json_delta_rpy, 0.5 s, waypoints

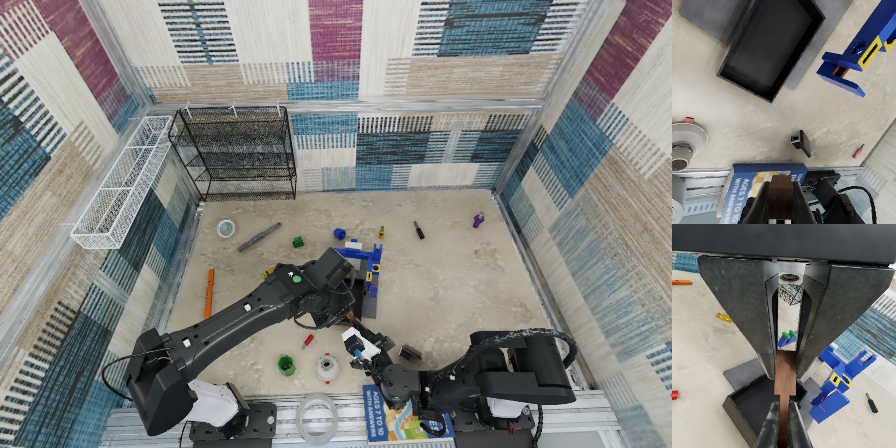R 180 6 151, 90 42 -6, 40 -80 45, 5. L 202 29 173, 15 -42 -89, 40 -80 44, 13. Camera -112 48 915, 62 0 -79, -3 -100 -2

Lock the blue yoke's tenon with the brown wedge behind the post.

{"right": {"position": {"x": -5.7, "y": -4.0, "z": 0.3}, "rotation": {"roll": 0.0, "pitch": 0.0, "yaw": -0.1}, "grip": 0.32}, "left": {"position": {"x": -0.2, "y": 0.2, "z": -0.5}, "rotation": {"roll": 0.0, "pitch": 0.1, "yaw": 0.0}, "grip": 0.00}}
